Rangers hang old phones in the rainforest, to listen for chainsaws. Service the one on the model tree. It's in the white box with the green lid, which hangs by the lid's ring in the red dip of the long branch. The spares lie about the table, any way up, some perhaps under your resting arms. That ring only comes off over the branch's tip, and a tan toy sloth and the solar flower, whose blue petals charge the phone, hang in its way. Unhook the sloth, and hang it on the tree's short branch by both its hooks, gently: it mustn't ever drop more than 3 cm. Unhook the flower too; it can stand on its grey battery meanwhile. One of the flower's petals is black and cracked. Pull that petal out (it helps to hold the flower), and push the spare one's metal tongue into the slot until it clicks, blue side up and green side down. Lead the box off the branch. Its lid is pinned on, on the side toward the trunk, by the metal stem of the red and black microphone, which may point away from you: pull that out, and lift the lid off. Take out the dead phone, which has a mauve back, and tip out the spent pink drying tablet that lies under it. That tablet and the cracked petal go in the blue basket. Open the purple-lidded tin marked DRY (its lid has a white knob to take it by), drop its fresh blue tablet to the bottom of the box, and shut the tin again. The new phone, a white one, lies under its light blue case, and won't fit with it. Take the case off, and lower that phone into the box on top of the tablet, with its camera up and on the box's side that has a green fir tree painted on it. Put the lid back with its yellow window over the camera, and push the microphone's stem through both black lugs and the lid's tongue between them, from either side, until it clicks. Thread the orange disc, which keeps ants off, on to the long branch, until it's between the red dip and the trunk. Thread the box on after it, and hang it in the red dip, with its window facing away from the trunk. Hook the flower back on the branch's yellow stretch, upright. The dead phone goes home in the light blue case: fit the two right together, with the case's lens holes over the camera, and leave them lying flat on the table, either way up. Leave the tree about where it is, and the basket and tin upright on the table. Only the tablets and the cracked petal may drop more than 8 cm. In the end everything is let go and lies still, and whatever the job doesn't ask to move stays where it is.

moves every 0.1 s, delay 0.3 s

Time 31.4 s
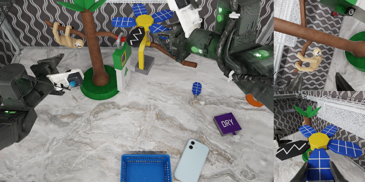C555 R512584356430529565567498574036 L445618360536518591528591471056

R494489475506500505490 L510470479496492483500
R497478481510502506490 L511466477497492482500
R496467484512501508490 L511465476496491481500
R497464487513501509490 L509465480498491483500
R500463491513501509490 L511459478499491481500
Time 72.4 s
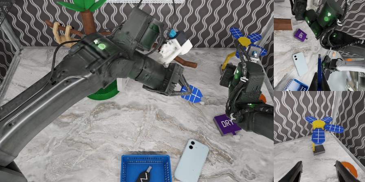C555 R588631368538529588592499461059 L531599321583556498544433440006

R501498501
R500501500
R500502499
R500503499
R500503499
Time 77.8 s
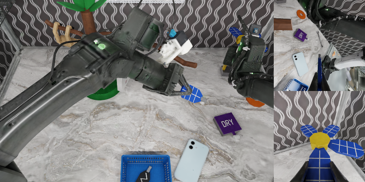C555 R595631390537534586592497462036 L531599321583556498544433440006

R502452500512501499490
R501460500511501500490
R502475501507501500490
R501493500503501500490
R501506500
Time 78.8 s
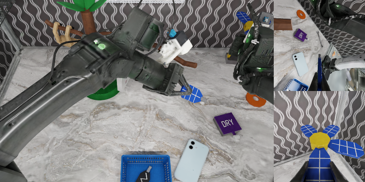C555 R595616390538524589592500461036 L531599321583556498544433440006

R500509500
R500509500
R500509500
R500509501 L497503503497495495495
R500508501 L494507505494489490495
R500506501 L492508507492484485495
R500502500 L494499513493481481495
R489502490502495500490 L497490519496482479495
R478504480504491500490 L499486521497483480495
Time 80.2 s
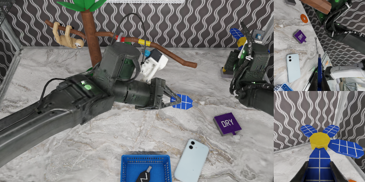C555 R593630382534530589594498465036 L526608320591540510541418461006

R465472481512486499490 L496493514498488488495
R464476481511485499490 L496491515498487488495
R464476478509485499490 L495490515498487487495
R459478470509483500490 L493493514497486486495
R465476478508486500490 L495492512498488488495
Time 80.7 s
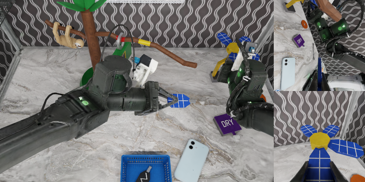C555 R582628374521523595598502478036 L524610322593531520536411471006

R464474479508485500490 L495492512498488488495
R464476476506485500490 L495491512498487487495
R460479469505484500490 L493493512498486485495
R467481475504486500490 L495492511499488488495
R466484475501486499490 L495491510498488487495
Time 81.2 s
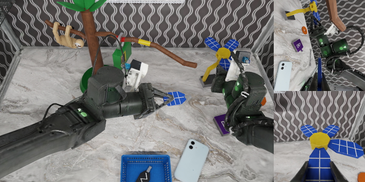C555 R571627365507519598600502492036 L522612325592523531530407480006

R466490473498486498490 L496489510498488486495
R462494466496485498490 L494494509497487485495
R469497473496487498490 L495493508498489488495
R469498472495487498490 L495493509498488487495
R468500471494487498490 L495494510498488486495
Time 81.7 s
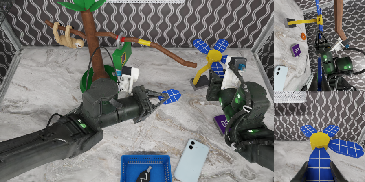C555 R560621355493515599600502506036 L519614327589515543522403489006

R466501466493486497490 L494498510497487486495
R472501472494488498490 L495500509497489489495
R477502476495490498490 L496501510497490490495
R480505479494491497490 L497503510496490491495
R480506479494491497490 L497507509496491492495
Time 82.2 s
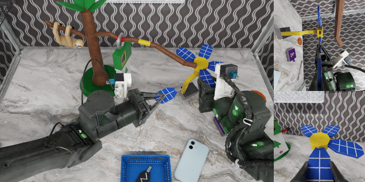C555 R549618344479518596598502521036 L516614328584507553511401495006

R483504481495492498490 L497508508496492493495
R487502484497493498490 L498508507497493494495
R488501486497494498490 L499506507498495495495
R488501487497494499490 L500505505499496496495
R488501487497494499490 L501505505499497497495
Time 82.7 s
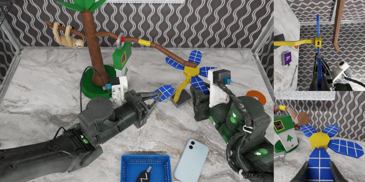C555 R543618338471522593596502529036 L515615329580502560503400499006

R489500488498494499490 L501506504499498498495
R489499488498495499490 L502507504
R490498489499495499490 L502506503
R492499491499496499490 L501503501
R495499494499497499490
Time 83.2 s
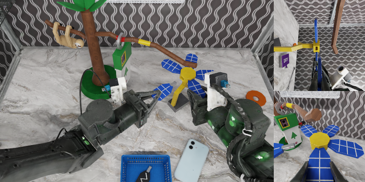C555 R540618336468524592595501532036 L514615330578500563500400500006

R496499494
R496499494
R496499494
R496498496
R497498497
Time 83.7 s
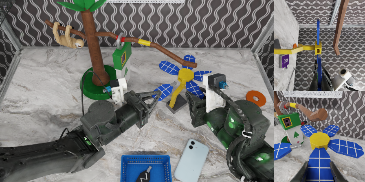C555 R539618334467524591594501534036 L515616331577499564499400500006

R498499499
R498498500
R498496500
R498496500
R499496501
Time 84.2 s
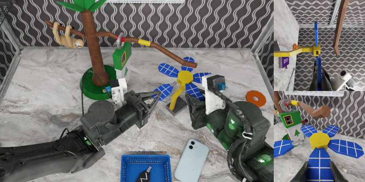C555 R539619333466526590594501535036 L515616331577499564499400500006

R499496501
R500496501
R500496501
R500496501
R500496501 L502503501
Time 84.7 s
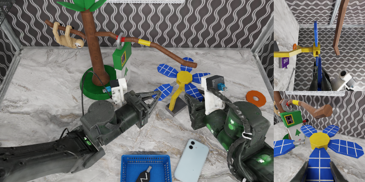C555 R538619333465526590593501536036 L515616331577499564499400500006

R500496501 L503505502
R500496501 L505507503
R500497501 L506506504
L505500503
L503493502
L502489502503500497495
L502488501503500497495
L502488501503500497495
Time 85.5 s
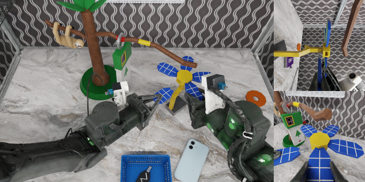C555 R538618333465525590593501536036 L516621331577503563502400503006

L502489502503500498495
L502490502502500498495
L502491502
L502492501
L501494501
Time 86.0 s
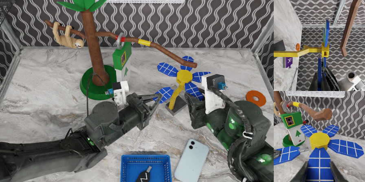C555 R538618333465525590593501536036 L516620331577502563501400502006

L501497500
hold
hold
hold
hold
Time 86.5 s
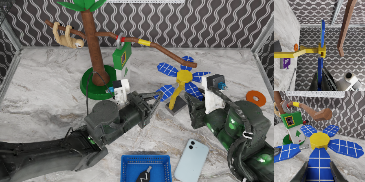C555 R538618333465525590593501536036 L516618332577500563500400501006

L499497501
L498494501
L498494501
L498496501
L498498500
L497498500
L497499500
L497498500
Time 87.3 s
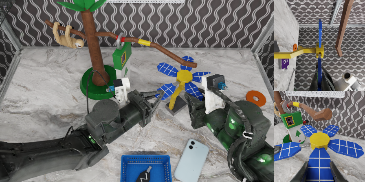C555 R538618333465525590593501536036 L517617332578499563499400500006

L498498499
L499498499
hold
hold
hold
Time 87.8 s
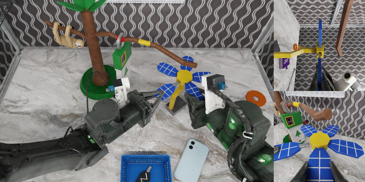C555 R538618333465525590593501536036 L517617332578500563499400501006

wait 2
L501500501
L502500503501501500495
L504500505
L505501506
L506505508
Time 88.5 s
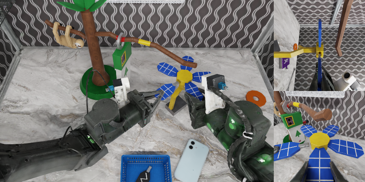C555 R538618333465525590593501536036 L517616332578500563500400501006

L507509509
L505512509
L506512509
L506512509
L505512508
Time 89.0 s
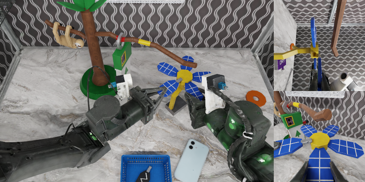C555 R538618333465525590593501536036 L519613333578498562498400499006

L506513508
L506513508
L506513508
L504514506
L502514505
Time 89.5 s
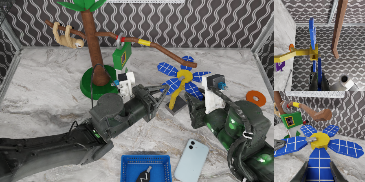C555 R538618333465525590593501536036 L520613334578497562497400498006

L502514504
L502514504
L502514504
L501512504
L500511503
L499510502
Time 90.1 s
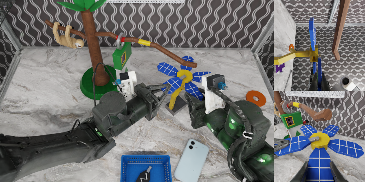C555 R538618333465525590593501536036 L521614335578497562498400499006

L499509502
R500498499 L499509501
R500498499 L499508501
R500497500 L499508501
R500497500 L499507501
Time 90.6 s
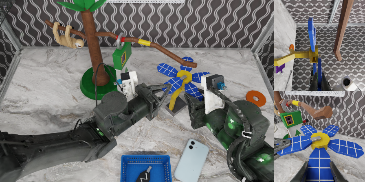C555 R538619333465526590593501536036 L522614336578497562498400498006

R500497500 L499507501
R500497500 L499507501
R500497500 L499507501
R500497500 L499507501
R500497500 L499506501
R500497500 L499506501
R500497500 L499506501
R500497500 L499506501
R500497500 L499506500
R500497500 L499506500
R500497500 L499506500
R500497500 L499506500
R500497500 L496506497
R500497500 L492506494
R500497500 L492506494
R500494501 L490502493
R501490502504502502490 L489499493
